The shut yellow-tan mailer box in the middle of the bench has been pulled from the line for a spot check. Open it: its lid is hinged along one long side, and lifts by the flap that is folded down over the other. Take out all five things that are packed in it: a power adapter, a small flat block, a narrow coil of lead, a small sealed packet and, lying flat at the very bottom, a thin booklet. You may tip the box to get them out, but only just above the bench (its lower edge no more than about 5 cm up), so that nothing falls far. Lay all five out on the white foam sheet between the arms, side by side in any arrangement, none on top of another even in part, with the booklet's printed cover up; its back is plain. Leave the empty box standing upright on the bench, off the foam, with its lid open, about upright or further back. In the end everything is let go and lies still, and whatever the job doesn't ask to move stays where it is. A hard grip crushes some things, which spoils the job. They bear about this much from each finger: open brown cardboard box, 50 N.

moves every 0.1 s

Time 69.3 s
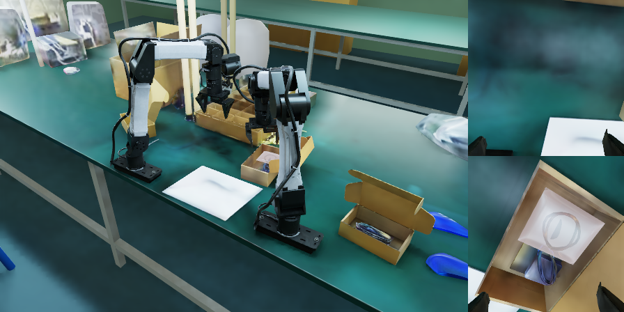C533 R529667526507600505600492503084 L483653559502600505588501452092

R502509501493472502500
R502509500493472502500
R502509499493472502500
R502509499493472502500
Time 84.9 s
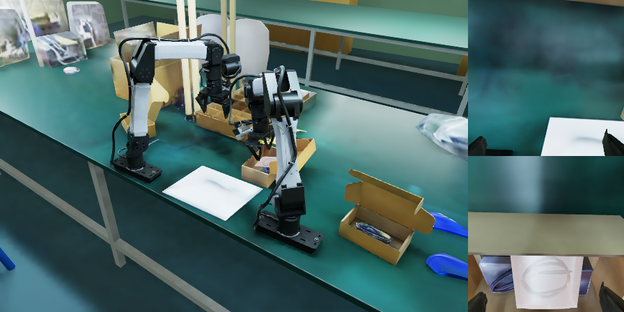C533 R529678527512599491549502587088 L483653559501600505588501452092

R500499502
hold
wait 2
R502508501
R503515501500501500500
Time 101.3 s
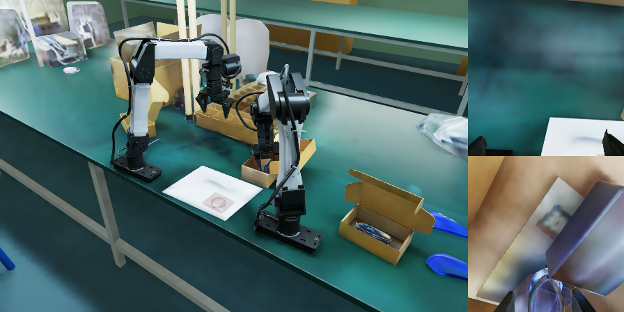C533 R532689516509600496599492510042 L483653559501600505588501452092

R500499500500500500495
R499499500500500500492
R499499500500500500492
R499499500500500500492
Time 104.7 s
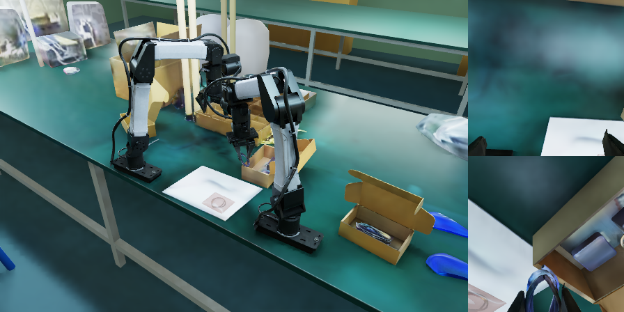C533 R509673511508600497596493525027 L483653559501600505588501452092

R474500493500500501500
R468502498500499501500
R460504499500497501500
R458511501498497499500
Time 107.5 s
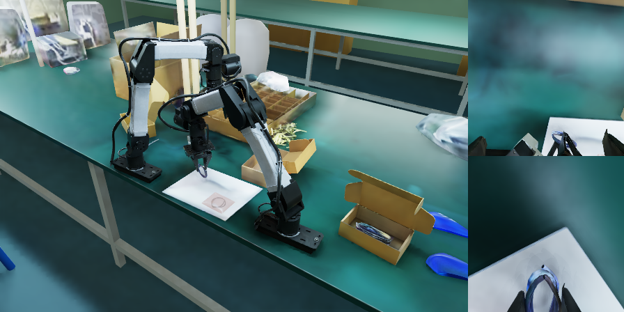C533 R471690518504600499592497540027 L483653559501600505588501452092

R504514493497501497500
R503508496
R501503499
hold
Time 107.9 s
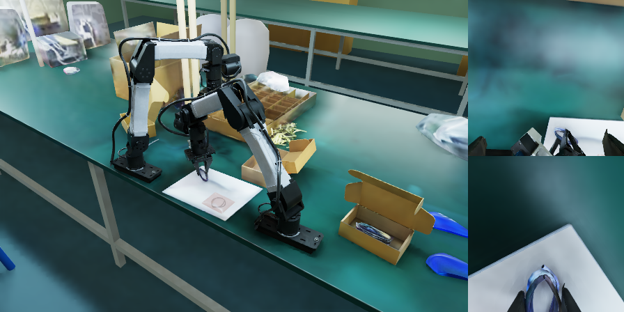C533 R472693516506600497592496539027 L483653559501600505588501452092

hold
R500500500500500500540
R500500500500500500540
R500500500500500500525
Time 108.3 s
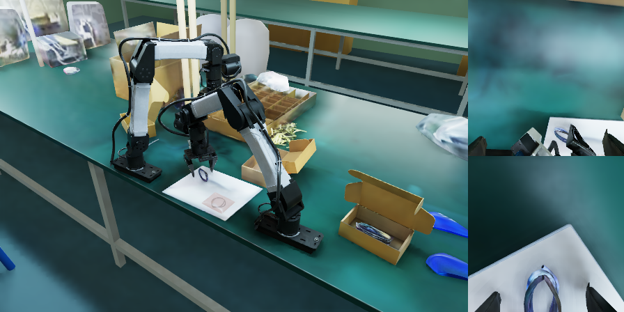C533 R472693516506600497592496539067 L483653559501600505588501452092

R500500500500500500506
hold
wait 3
R500493500
R500486500
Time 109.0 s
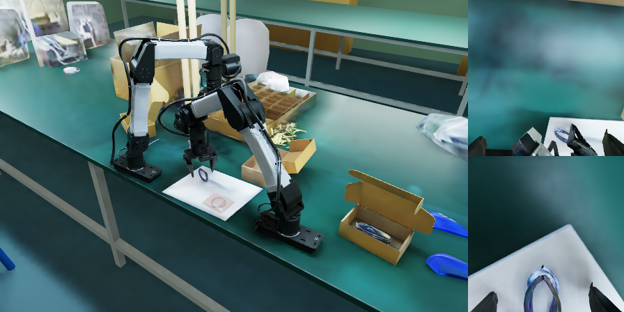C533 R472693516506600497592496539071 L483653559501600505588501452092

R505466498500498500500
R509447498501495501500
R515443502503492504500
R521445505506489507500
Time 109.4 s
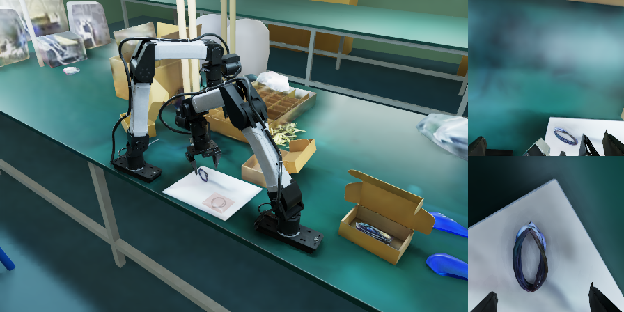C533 R477685513510599493590494543071 L483653559501600505588501452092

R527454503505489506500
R538468497502488503500
R543477493500487502500
R542480493500486501500
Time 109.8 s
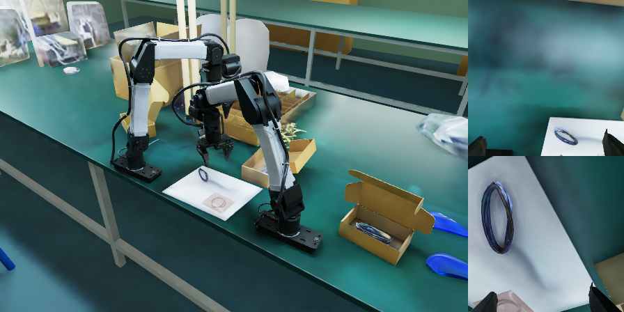C533 R488678511508599493586496551071 L483653559501600505588501452092

R542478495501485502500
R542479496502484502500
R542480497502485502500
R543482502502483502500
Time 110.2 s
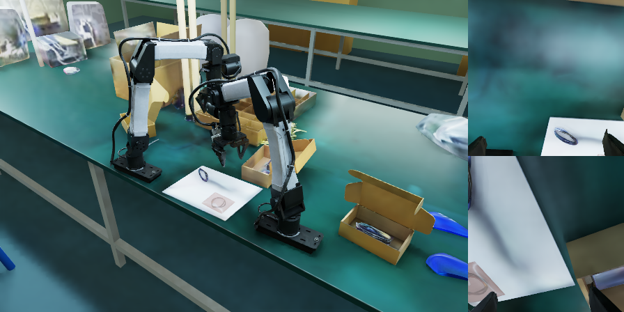C533 R501675509508599492580499560071 L483653559501600505588501452092

R544484506502482501500
R543486508502481501500
R542488514502480500500
R542489519502479500500
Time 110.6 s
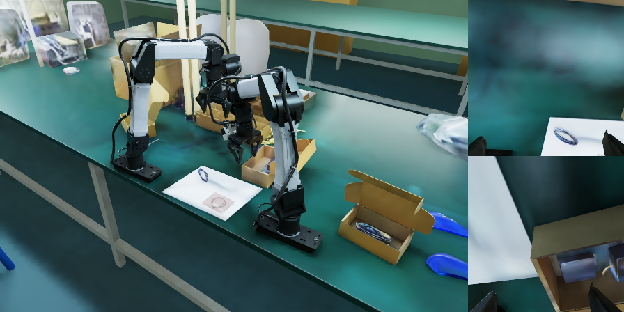C533 R513673511507599491572501569071 L483653559501600505588501452092

R540490521502479499500
R539492525502478499500
R537493529502478499500
R535494530501480498500
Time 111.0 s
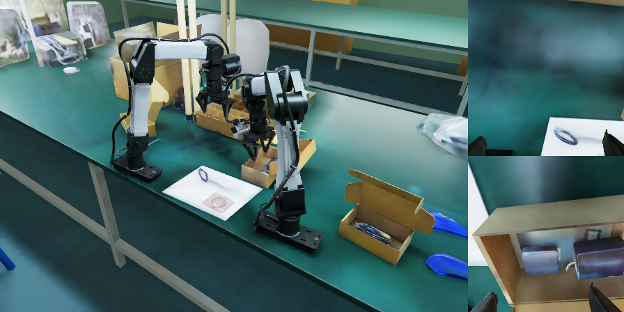C533 R526674518507599491559503581071 L483653559501600505588501452092

R525494523501484498500
R520496520502487499500
R518497519503491499500
R519499519502493499500
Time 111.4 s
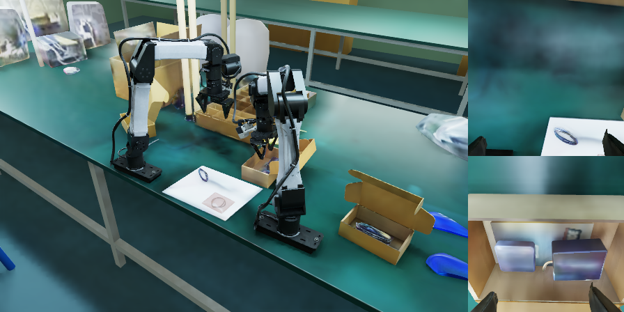C533 R531675521508599490550504586071 L483653559501600505588501452092

R517498519503494499500
R515497518503495499500
R513495516503496498500
R512495516504497498500
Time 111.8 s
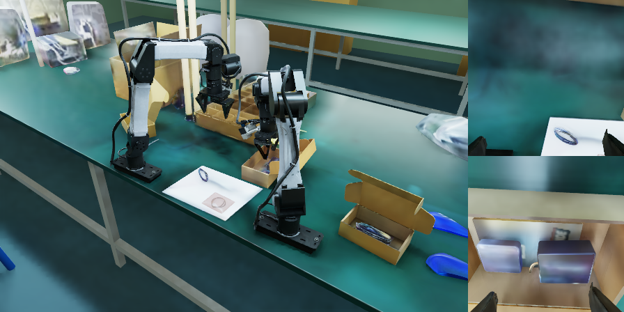C533 R534677525508599490547505588071 L483653559501600505588501452092

R512495515504497498500
R513495515504497499500
R512495514503498499500
R510494512503498499500
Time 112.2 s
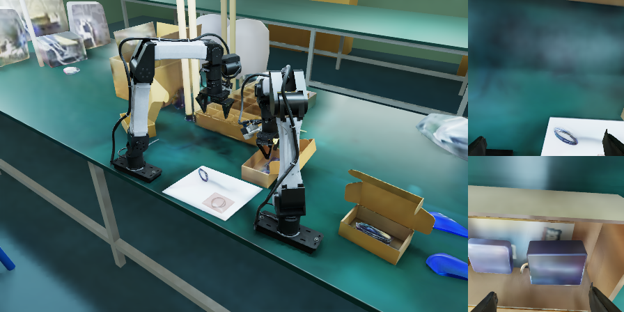C533 R536678526508599490546505589071 L483653559501600505588501452092

R508493511503498499500
R507492510503498499500
R507492510503499499500
R506492509503499499500
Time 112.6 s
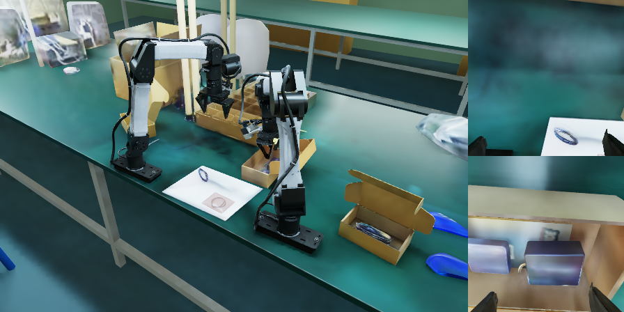C533 R536678527508599491545504589071 L483653559501600505588501452092

R506493508503499498500
R506494506
R504496503
R502497502
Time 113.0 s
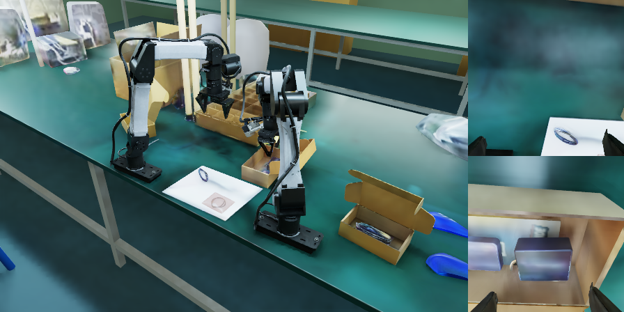C533 R538677529509599493545502589071 L483653559501600505588501452092

hold
hold
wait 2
R501507499506501496500
R502515498511502491500
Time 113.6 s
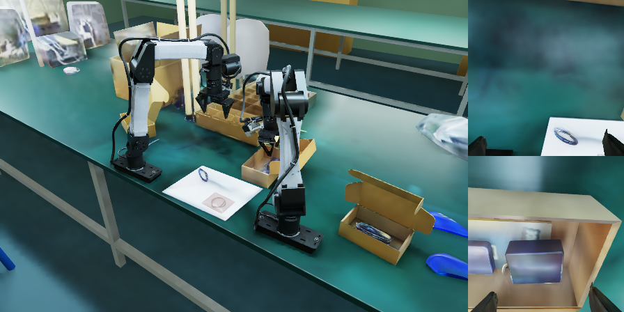C533 R539678531512599498545496589071 L483653559501600505588501452092

R502519491507502491500
R500515488503502494500
R500507493502502497500
R499507493
